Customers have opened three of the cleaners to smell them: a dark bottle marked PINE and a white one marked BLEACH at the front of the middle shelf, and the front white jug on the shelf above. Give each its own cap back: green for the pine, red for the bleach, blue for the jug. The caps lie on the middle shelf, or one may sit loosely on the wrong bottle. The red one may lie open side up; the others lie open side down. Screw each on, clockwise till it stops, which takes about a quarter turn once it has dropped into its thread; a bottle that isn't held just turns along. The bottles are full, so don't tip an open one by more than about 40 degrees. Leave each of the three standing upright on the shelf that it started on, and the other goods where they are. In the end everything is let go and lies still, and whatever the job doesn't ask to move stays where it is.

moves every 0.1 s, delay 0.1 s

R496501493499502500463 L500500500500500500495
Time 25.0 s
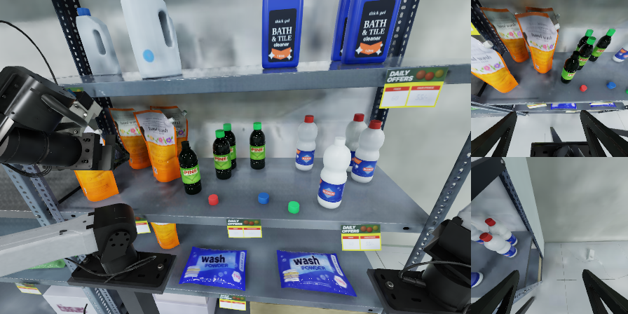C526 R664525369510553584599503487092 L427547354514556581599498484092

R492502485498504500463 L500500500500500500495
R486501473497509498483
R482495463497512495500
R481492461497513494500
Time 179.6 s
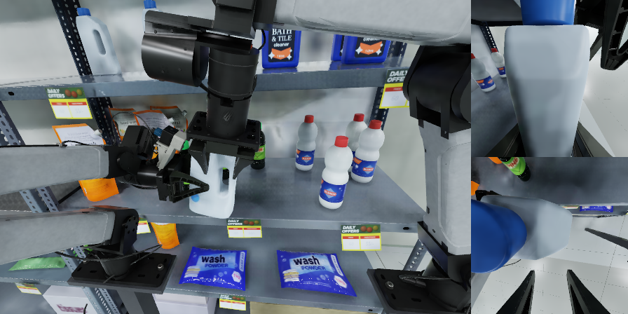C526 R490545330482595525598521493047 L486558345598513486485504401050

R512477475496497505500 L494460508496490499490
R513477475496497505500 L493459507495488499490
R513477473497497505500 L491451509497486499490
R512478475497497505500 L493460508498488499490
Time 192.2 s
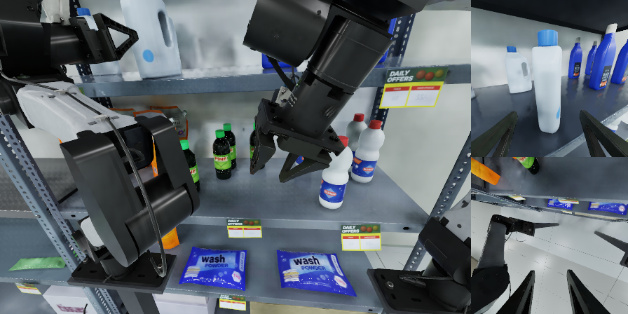C526 R509539320461589524592538507047 L444488372553490584585502447091

hold
hold
hold
hold
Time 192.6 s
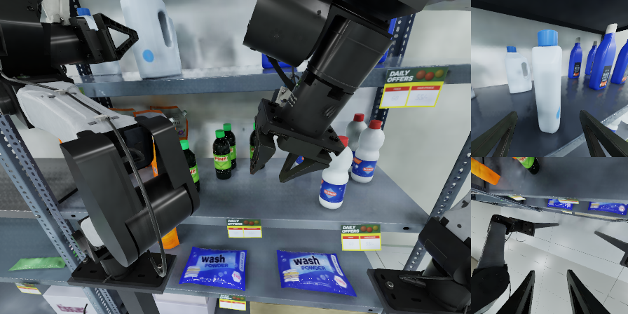C526 R509539320461589524592538507047 L444488372553490584585502447091

done
